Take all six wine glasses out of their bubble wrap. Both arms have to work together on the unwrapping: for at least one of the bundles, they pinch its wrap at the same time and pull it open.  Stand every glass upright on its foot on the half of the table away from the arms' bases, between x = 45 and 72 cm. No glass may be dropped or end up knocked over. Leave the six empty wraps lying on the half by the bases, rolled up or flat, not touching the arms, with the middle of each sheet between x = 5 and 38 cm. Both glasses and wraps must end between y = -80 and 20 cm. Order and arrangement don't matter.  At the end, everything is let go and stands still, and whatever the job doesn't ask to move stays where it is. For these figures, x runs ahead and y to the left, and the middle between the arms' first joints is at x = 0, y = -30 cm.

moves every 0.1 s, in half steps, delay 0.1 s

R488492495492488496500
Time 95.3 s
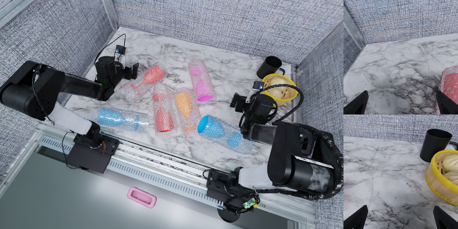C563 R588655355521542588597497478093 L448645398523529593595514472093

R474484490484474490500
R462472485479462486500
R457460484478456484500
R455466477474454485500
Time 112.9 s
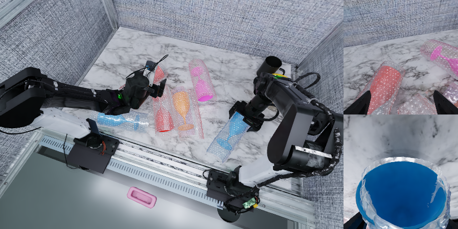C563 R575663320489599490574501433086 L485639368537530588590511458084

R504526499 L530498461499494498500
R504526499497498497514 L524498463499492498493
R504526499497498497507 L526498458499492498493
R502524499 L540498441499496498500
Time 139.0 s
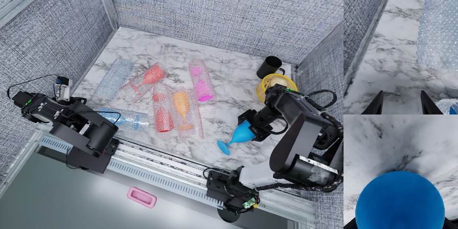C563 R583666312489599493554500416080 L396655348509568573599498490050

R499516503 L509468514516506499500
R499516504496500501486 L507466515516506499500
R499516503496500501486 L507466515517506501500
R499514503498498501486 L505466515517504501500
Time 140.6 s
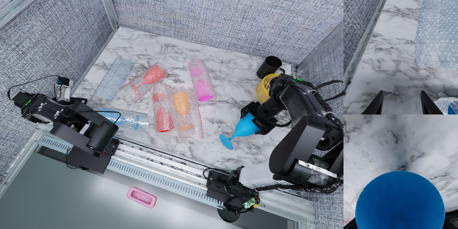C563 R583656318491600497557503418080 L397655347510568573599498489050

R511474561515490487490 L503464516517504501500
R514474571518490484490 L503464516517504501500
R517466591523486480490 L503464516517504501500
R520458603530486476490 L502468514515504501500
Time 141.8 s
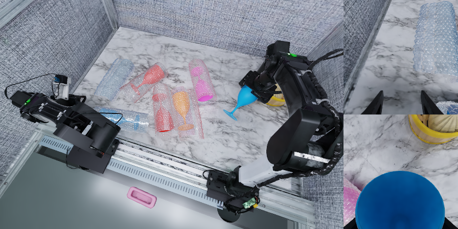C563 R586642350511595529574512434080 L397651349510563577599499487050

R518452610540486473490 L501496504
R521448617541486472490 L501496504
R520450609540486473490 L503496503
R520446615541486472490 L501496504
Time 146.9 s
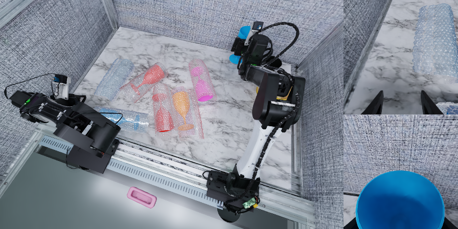C563 R589629419517517597598500483080 L397650349511562578599499487050

R500496500
hold
hold
hold
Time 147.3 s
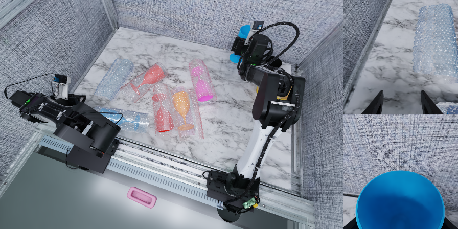C563 R590628419517515597598500483080 L397650349511562578599499487050

hold
R500506500498500501490
R500512500494500502490
R500516500494500502490
R500522500490500503490
R500528500488500502490
R499530498488500502490
R499532498488500502490
R499532498488500502490
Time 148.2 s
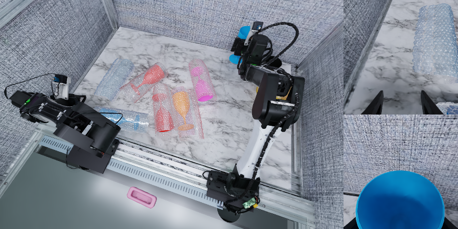C563 R590630420517517597598500483080 L397650349511562578599499487050

R499534498489500504490
R499532498490500503490
R499532498492500502490
R499530498492500502490
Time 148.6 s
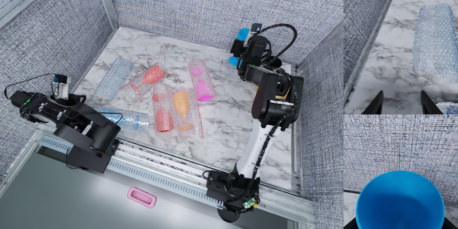C563 R590633420517520597598500483080 L397650349511562578599499487050

R501530496494500502490
R501532496
R499530496
R501532496
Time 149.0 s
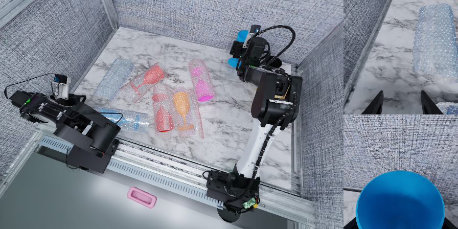C563 R590635420517521596598500483080 L397650349511562578599499487050

R500536494
R500534494
R499538492
R499540492
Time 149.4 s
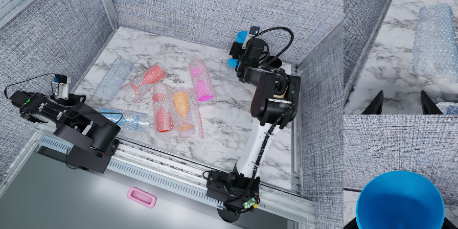C563 R590637420517520596598500483080 L397650349511562578599499487050

R499542490494500502490
R499544490494500502490
R499544490494500502490
R499540492494500502490
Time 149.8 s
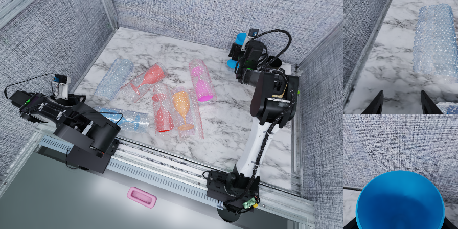C563 R590639420517520596598500483080 L397650349511562578599499487050

R499540492494500502490
R499540490
R499540490
R499542490494500502490
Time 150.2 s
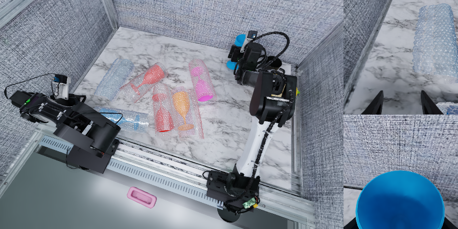C563 R590642420517520596598500483080 L397650349511562578599499487050

R499544490494500502490
R499548490492500502490
R500500500500500500490
hold
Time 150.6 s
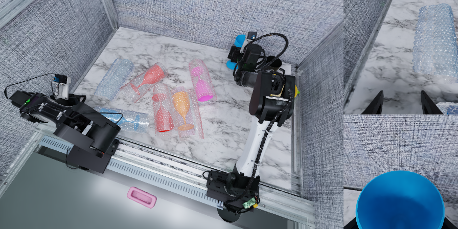C563 R590642421517518597598500483080 L397650349511562578599499487050

hold
hold
R500502500498500501514 L499472504500492500500
R500502500500500500510 L498442507503486501500
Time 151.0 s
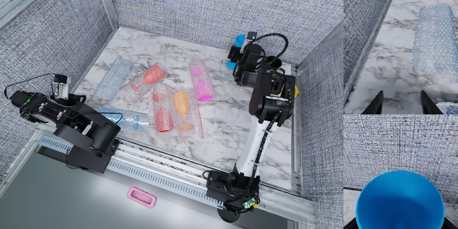C563 R590642421517518597598500483080 L397650349511562578599499487050

R500502500500500500507 L497424509504480501500
R499506498 L500420506503476497500
R499508498 L503426503499472492500
R499510498 L501434502496470489500
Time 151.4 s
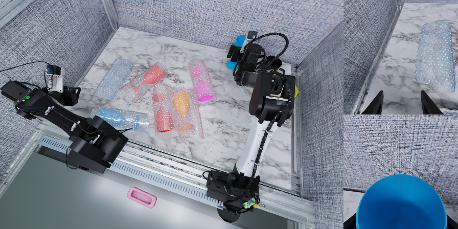C563 R590641421517516597598500483089 L397636352502557582600507493050

R499508496 L497430499499468490500
R498508494 L493430498499464490500
R500508494 L491432497499464492500
R498500480 L488428495502464493500
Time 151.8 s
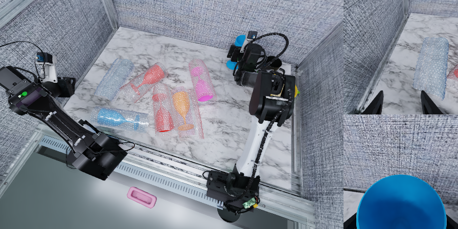C563 R590641421517516597598500483089 L398623352494554584600506503050

R495492466 L485426492504462494500
R492486456 L482428491504462494500
R492468450 L482424489507460496500
R493448452 L477422486509458495500
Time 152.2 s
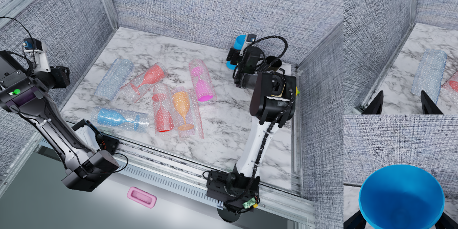C563 R589643417517519597598500483089 L399609352486551585599505514050

R493446452 L475426487509458495500
R488440430506500500500 L468412485513454494500
R485438408 L463402484515450493500
R462454409501492497500 L460430488511458494500
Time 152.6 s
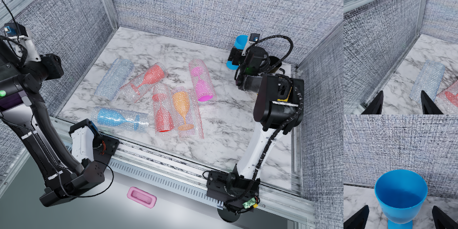C563 R588636410517518597598500483089 L400594350476545586597503525050

R441464427502484493500 L461466489505464496500
R422486441499478490500 L462504491499470496500
R432508459493480492500 L472510498497480497500
R432512457491480490500 L478504503499486498500
